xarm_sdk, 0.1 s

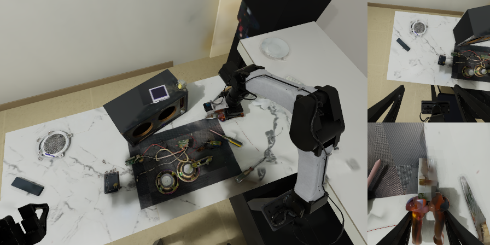R 424 -276 18, 1 10 -100, 98 -21 -1, 59. L 278 359 307, 46 1 -89, 0 -100 -1, 95. Camera 171 40 720, 37 -17 -91, -41 -91 0
right.set_servo_cartesian([424.4, -276.2, 18.1, -179.2, -5.5, 78.0])
right.set_gripper_position(527)
left.set_servo_cartesian([278.3, 359.1, 307.5, -179.3, -27.2, -0.1])
left.set_gripper_position(850)

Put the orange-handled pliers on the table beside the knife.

right.set_servo_cartesian([435.0, -293.9, 50.8, -179.2, -5.5, 86.5])
right.set_gripper_position(157)
left.set_servo_cartesian([278.4, 359.0, 307.6, -179.3, -27.3, -0.1])
